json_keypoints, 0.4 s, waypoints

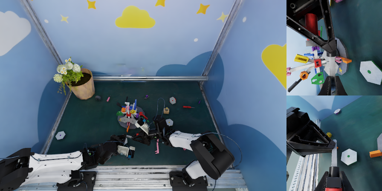R 192 -10 118, -3 93 -37, 88 -16 -45, 16. L 194 52 124, 75 -48 -45, -42 17 -89, 8. Camera -122 -54 889, 63 0 -77, 0 -100 0
{"right": {"points": [195.4, -121.2, 163.2, 176.6, -7.1, 126.4, 207.8, -12.7, 110.3]}, "left": {"points": [104.0, 109.9, 178.0, 188.4, 54.3, 111.8, 200.3, 49.5, 137.0]}}

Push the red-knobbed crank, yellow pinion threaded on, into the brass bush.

{"right": {"points": [195.9, -121.3, 162.3, 184.4, -8.7, 121.1, 202.0, -12.0, 112.0]}, "left": {"points": [103.5, 108.8, 177.3, 186.1, 54.2, 106.7, 202.6, 47.4, 142.5]}}
